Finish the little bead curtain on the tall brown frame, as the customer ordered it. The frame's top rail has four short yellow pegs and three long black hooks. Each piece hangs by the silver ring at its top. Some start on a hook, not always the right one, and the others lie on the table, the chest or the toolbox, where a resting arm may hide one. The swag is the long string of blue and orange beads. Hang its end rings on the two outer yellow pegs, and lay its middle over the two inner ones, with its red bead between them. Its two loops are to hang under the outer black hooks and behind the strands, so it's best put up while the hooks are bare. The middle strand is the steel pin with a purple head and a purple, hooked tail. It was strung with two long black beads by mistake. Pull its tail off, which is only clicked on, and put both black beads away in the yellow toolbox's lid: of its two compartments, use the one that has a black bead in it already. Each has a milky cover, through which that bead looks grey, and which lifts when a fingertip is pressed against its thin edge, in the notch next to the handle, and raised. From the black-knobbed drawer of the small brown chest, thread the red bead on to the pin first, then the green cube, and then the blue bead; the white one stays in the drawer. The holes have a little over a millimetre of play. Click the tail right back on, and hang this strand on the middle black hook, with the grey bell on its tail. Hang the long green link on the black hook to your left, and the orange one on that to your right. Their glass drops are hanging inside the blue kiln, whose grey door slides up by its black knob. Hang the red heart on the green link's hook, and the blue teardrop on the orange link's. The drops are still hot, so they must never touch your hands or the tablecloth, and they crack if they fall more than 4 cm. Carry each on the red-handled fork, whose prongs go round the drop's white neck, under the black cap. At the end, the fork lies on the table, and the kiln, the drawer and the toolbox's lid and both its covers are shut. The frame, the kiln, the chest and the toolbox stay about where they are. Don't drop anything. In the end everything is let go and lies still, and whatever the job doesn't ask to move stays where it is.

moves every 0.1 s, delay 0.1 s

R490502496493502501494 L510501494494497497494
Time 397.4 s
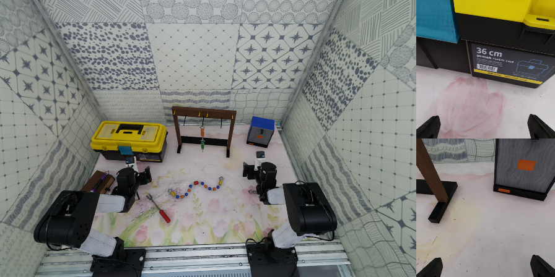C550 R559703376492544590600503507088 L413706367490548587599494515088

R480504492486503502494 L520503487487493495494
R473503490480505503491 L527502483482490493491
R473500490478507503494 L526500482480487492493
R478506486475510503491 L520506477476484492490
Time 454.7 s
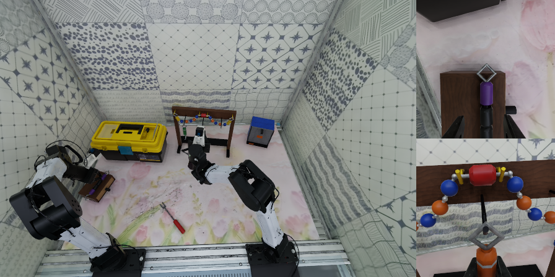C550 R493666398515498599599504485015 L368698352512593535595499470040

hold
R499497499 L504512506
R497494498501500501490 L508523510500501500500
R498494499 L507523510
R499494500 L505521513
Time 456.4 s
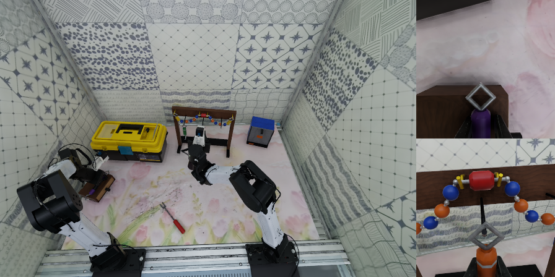C550 R493665397515497599599505485015 L371709356513593535595498469020

R497490493501498501490 L499499500500500500489
R497491491 L499499500500500500490
R496491489500497500490 L499499500500500500494
R496491488 L499499500500500500494
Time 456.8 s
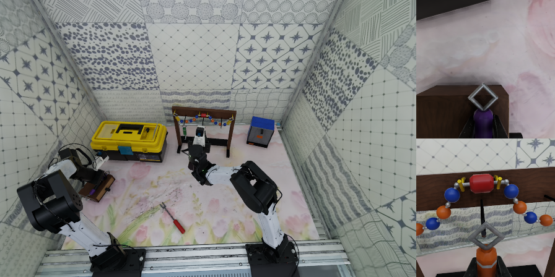C550 R493664396514497599599505486015 L370709356513593535595499469016

R496492487 L499499500500500500494
R496490490501497501490
R497489493
R497488495
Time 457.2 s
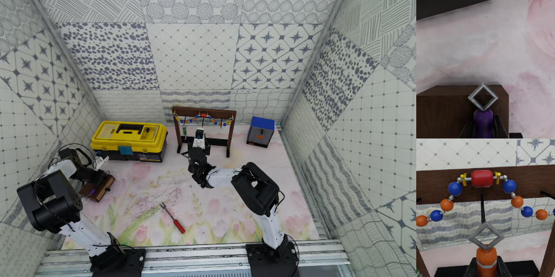C550 R493665393513498599599504487015 L370709356513593535595499469016

R496488497502498502490
R496488497502498502490
R495488497502498502490
R496488497502498501490 L499499501
R496489498
R497491499
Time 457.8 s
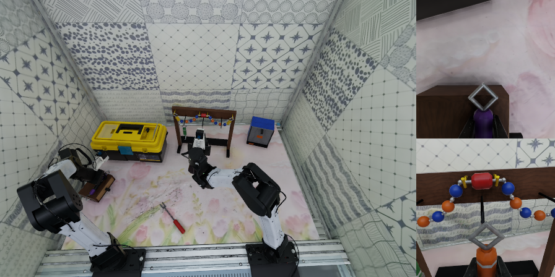C550 R493664392513498599599504487015 L370709356512593535595499469016

R498495500
R498498501
R498499501
R498499501
R498499501
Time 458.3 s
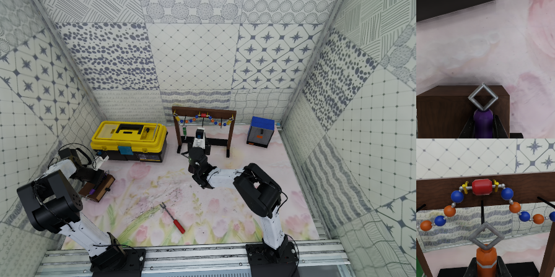C550 R493662392513497599599505487015 L370709356512593535595499469016

R499498501
R499498501
hold
hold
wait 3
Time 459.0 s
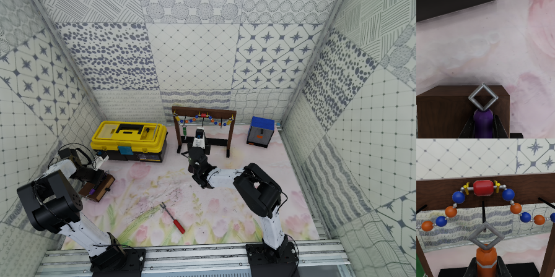C550 R493662392512497599599505488015 L370709356512593535595499469016

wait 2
R507501489 L503487500
R514502479499500500490 L505474499
R528503476497500499490 L518475498500501500490
R539504480497501498490 L531481495501503500490
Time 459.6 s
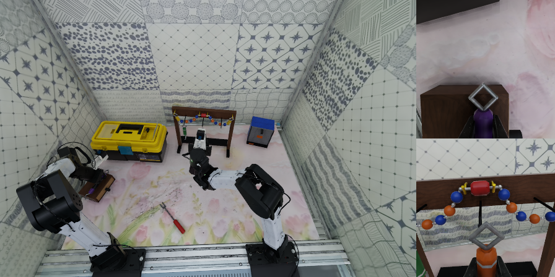C550 R494662389511497599599504489015 L370707357513593535595498469016

R543505487497501498490 L539487492500503500490
R541509493496501498490 L543495488499503499490
R539512497496501498490 L542500488499501500490
R534513497495500498490 L542502488499501500490
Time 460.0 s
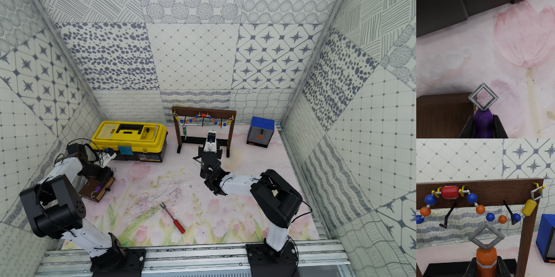C550 R508659384512498599599503488015 L385704356516593533592498462016

R524514504495499498490 L542501490500501500490
R516515511496499498490 L540499493502501501490
R510516516496499498490 L539500494502500501490
R506516512496500498490 L540500494502500501490
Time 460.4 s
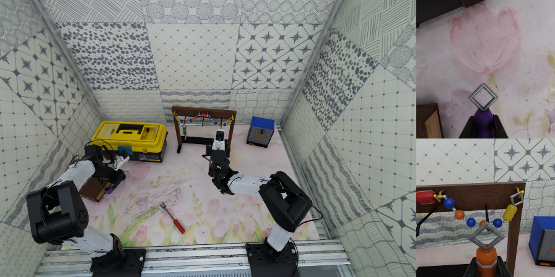C550 R513658386512498599599503488015 L398705354518594530590496457016

R502516509496500498490 L539500495502500500490
R500517506495500498490 L538500495502499500490
R501519505495500498490 L538500495502499500490
R502519504495501498490 L539501494502499501490
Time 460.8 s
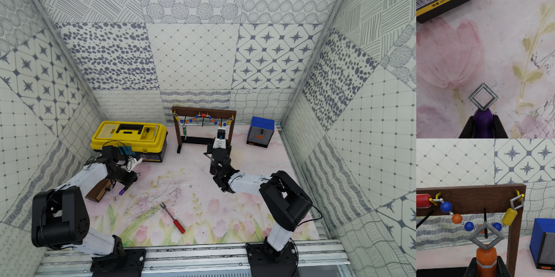C550 R514658387511498599599503489015 L412706353520594529588496452016

R502518504496501498490 L539501494503499500490
R502516503496501498490 L538501495503499500490
R502511502 L538500496503499500490
R502505501 L537500497503499500490
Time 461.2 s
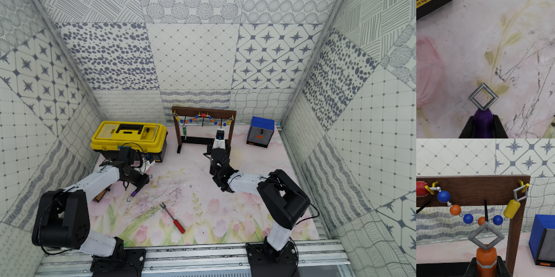C550 R514662388511501599599501489015 L427707351522594527585496447016

L538501496502499500490
L538503495502499500490
L537505495501499500490
L538506496501498500490
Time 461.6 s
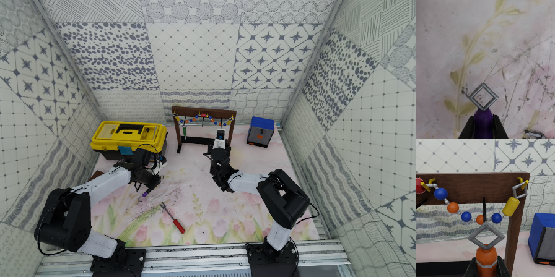C550 R514662389512502599599501488015 L441707350523593527582496443016

L539506498501498500490
L539503500502499500490
L541500503503499499490
L541499504504499499490
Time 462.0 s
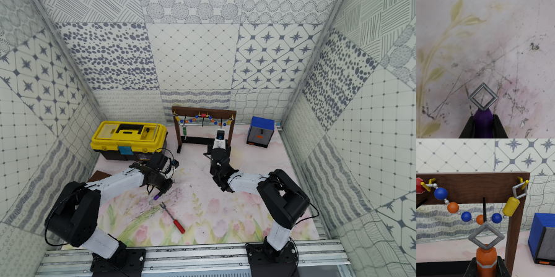C550 R514662389512502599599500488015 L455710347524594524579495439016

L541499504503499499490
L541500503503499499490
L542500503503499498490
L541500501503499498490
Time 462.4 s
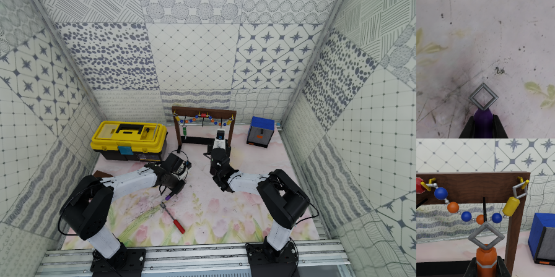C550 R514662389512502599599500488015 L469711346525594523576495436016

L542501501503500498490
L540501502503499499490
L535502503503499499490
L528501503502499499490
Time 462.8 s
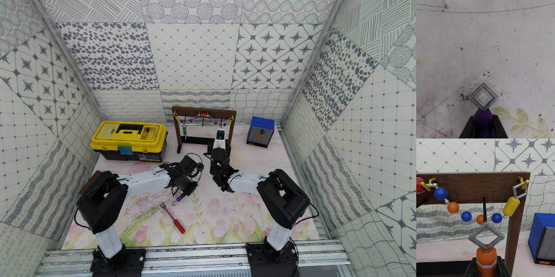C550 R514662389512502599599500488015 L483713345527594522573495432016

L518505503502498499490
L512508504502497499490
L508511503502497500490
L508510504503498499490
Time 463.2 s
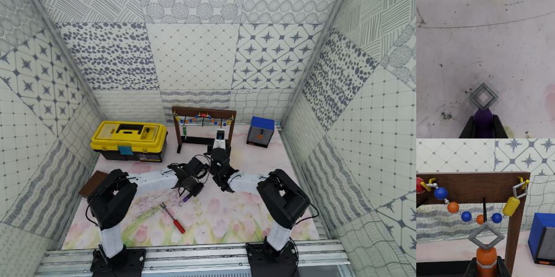C550 R514662389512502599599500488015 L489715345527594522573494432016

L508507504503498499490
L506506505503498499490
L503507505503498499490
L502508505503498499490
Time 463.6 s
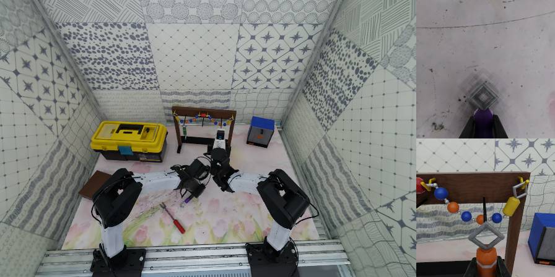C550 R514662389512502599599500488015 L490718345527594522573495432016

L501508504503498499490
L499507503
L498507501
L497506500
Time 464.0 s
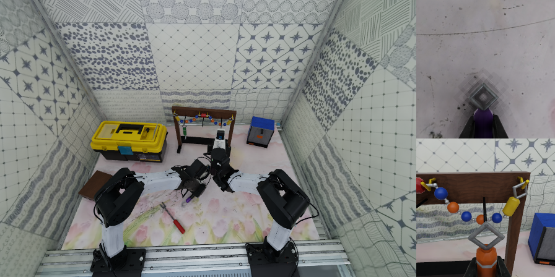C550 R514662389512502599599500488015 L492719346529593523573495432016

L496505500
L496506500
L496506500
L497505500
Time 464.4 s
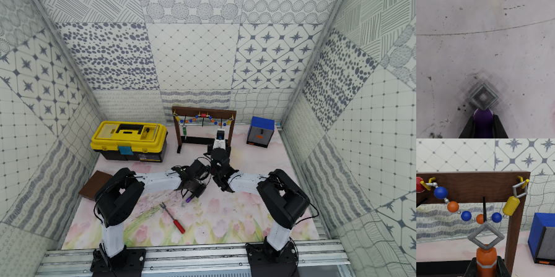C550 R514663389512502599599500488015 L491719346529593524573495432016

L498502500
hold
hold
hold
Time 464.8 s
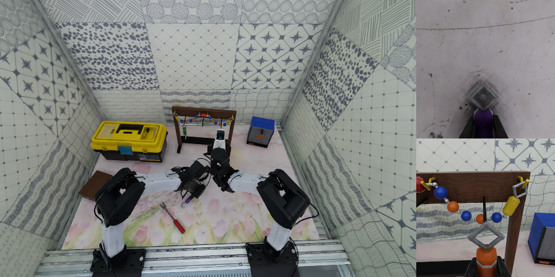C550 R514663389512502599599500488015 L491720346528593525574496433016

hold
R501500502 L501499500500500500514
R501500505500501501490 L500499500499500500512
R501500507 L496485496500500500517
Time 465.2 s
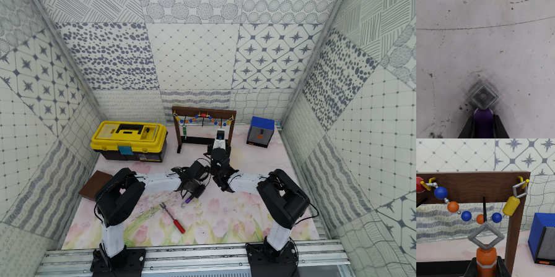C550 R515663389512502599599500488015 L491720346528593525574496433023

R501498509501502501490 L491472492500500500507
R500494507 L491471492
R500490508503501502490 L480470495501494500500
R500487509503502503490 L470477498501488500500
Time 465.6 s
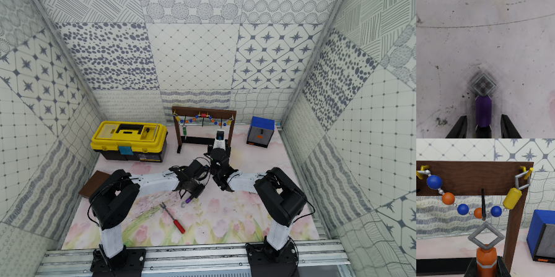C550 R515666390513504599599498487015 L489715345528593525574496433034

R500486511503502503490 L457487498501481502500
R499487511503502502490 L452491500502477502500
R500490508502501502490 L449492505503473502500
R500492506 L449492507504472501500
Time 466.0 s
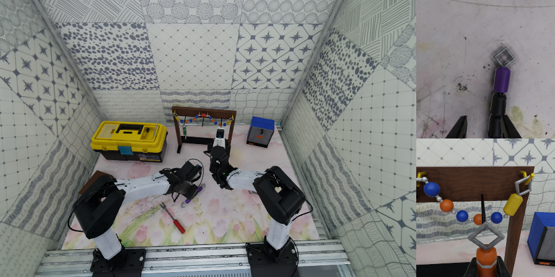C550 R515665392514502599599500486015 L479713342522593529583498445034

R500493506 L451491508505471500500
R500496508501502501490 L451491508505471500500
R501498509 L452491509506471500500
R502501510 L452491509506471500500
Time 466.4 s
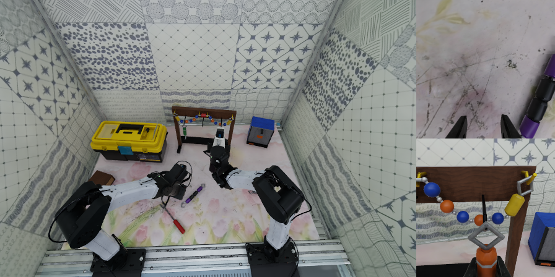C550 R515665393514502599599500486015 L464712341511593536595501469034

R502504508499502499490 L451492508506472501500
R502506507498502499490 L450492507506472501500
R501503504 L449493506505472502500
R500502503 L448494505505472502500
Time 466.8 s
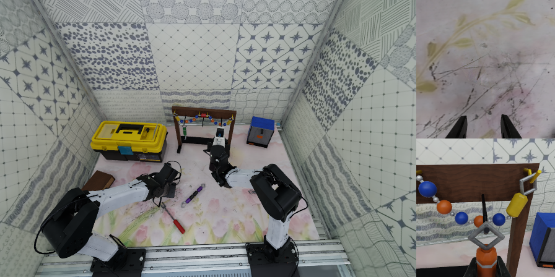C550 R515666395514502599599501486015 L450711342500591541600502496034

R500502503 L448494503505472502500
R501502503 L447495501504472503500
R500502503 L447494501504472503500
R500502503 L447494500504472503500
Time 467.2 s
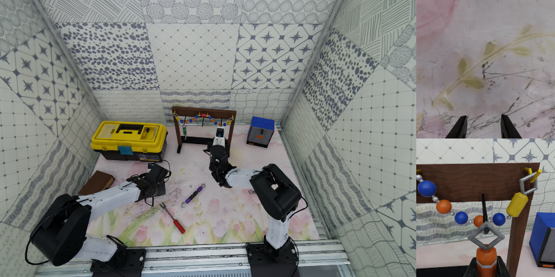C550 R515666395514502599599500486015 L436711343487589543597503523034

R500501502 L446495499504472503500
L447495498503472503500
L447495498503473503500
L448495497503473503500
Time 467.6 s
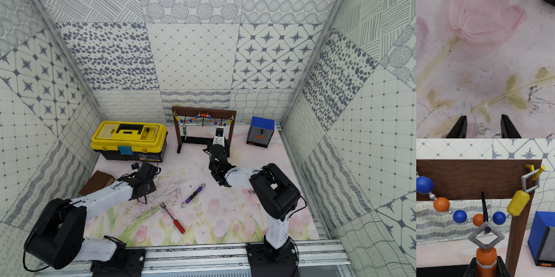C550 R515667395516503599599499484015 L421711344474588541587503549034

L448495496503473504500
L448495496503473504500
L448495495503473504500
L448496496503474504500
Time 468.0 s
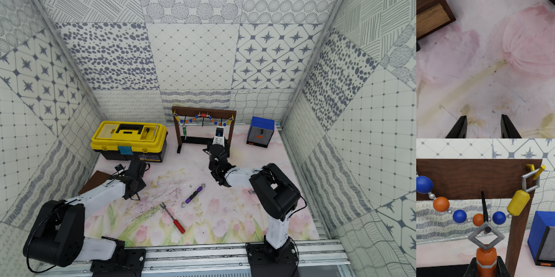C550 R515667395516503599599499484015 L406710343463586535570502571034

L464496496502482504500
L467496498501483503500
L470495500502484503500
L467494501502483503500
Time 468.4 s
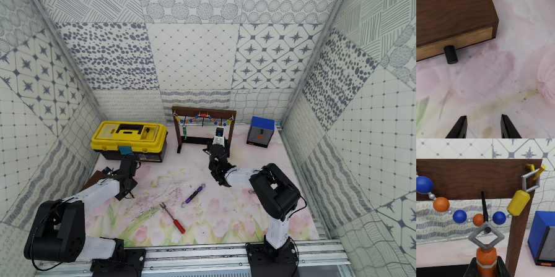C550 R515667395516503599599499484015 L396710342455585528555501584034

L475493501502487503500
L479493502502489503500
L480494501501490503500
L479494501501490503500
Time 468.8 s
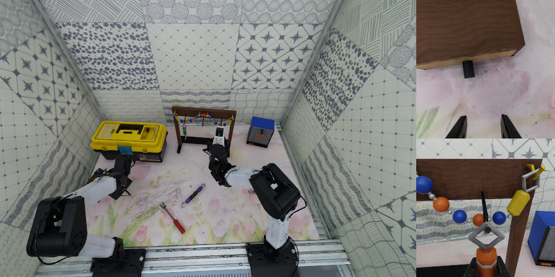C550 R515667395516503599599499484015 L389710342451584524544500590034

L480494501501491503500
L482493501501492503500
L483493500501493503500
L483493501500493503500
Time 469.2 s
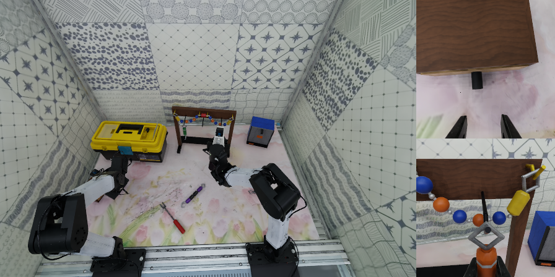C550 R515667395516503599599499484015 L386710341449584521537500593034

L484494501500493503500
L487494501500494503500
L490494499500496503500
L491494498500497502500
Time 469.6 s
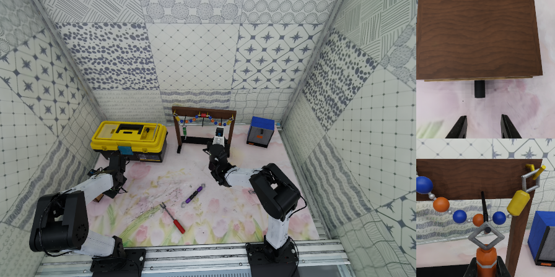C550 R515667395516503599599499484015 L383710342448583519533499594034

L491494498499497502500
L492494499499497502500
L493494499499498502500
L494495499
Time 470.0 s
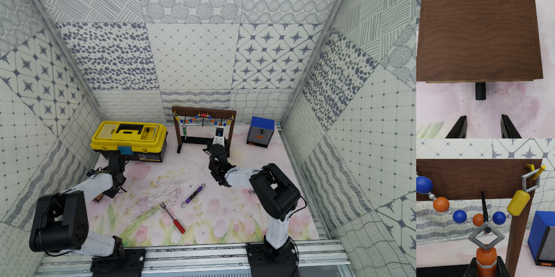C550 R515667395516503599599499484015 L382710342448583519532499595034

L495498497
L497499498
hold
hold
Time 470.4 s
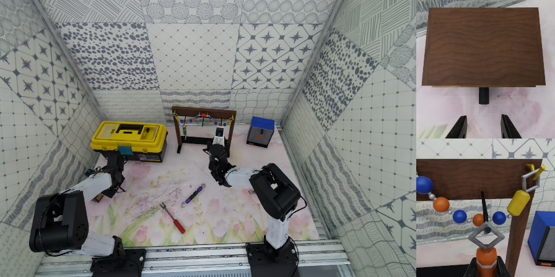C550 R515667395516503599599499484015 L381709342446583517531500595034

hold
hold
hold
R500499500500500500514 L494509502
R500499500500500500512 L488518505
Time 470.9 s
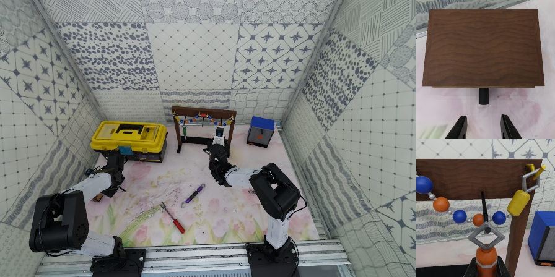C550 R515667395516503599599499484017 L381709342446582517530500595034

R497500486500500500517 L485525506
R493500471500500500507 L486527507
R495501472499500500505 L494520505
R494504471496500502500 L499512505502503499500
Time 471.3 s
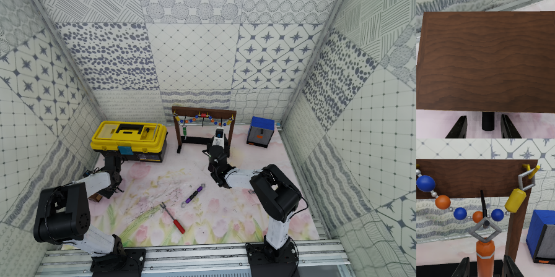C550 R514666392516504599599499484033 L375715342445582514529503596034

R496508475492502505500 L504506504502503499500
R496519475485504507506 L504505502502502499500
R493528476479504508506 L503505502502501498500
R494532479476505509500 L503505502502501498493
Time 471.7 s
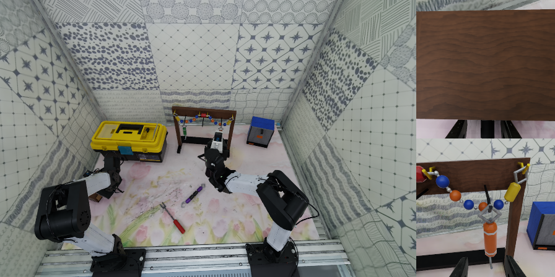C550 R512666385516511598598504483038 L375716343445582515530502595034

R495532481475506510500 L503504502502501498493
R496533478474506510500 L503504500501501499486
R497535476474506509500 L502503498500501499486
R496537475473505509500 L502502498499501499486
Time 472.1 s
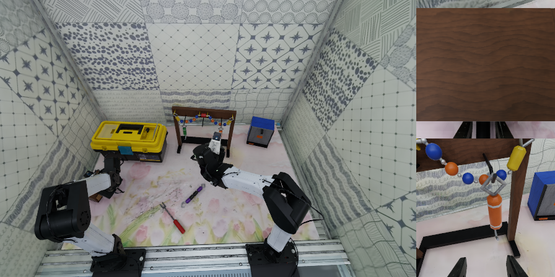C550 R509670381519532593597511477039 L375717344445582518530500595020

R495540474472505509500 L502501499499500499490
R494543474471504509500 L501500499499500500492
R494547473470504508500 L501500499499500500495
R495548472470504508500 L501500499499500500495
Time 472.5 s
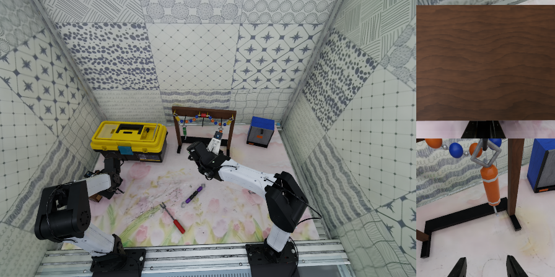C550 R506674377518553583593518469039 L375717344446582518531500595013

R495545472470504508500
R494542472470504508500
R495540472470505509500
R494539472471505509500
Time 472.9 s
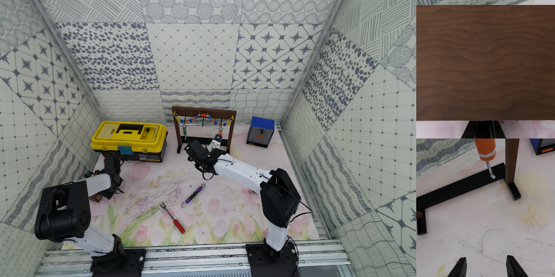C550 R503682372513573568590520461039 L375717344446582518531500595013

R496539471470505509500
R496539472470505509500
R496537472470505509500
R495536471471505509500
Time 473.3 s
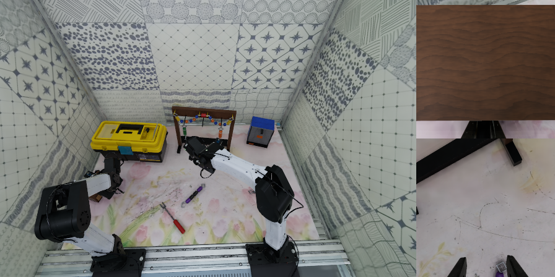C550 R500689366507587548586520453039 L375717344446582518531500595013

R494535470471504509500
R493534470471504509500
R493532470471504510500
R492531470470504510500
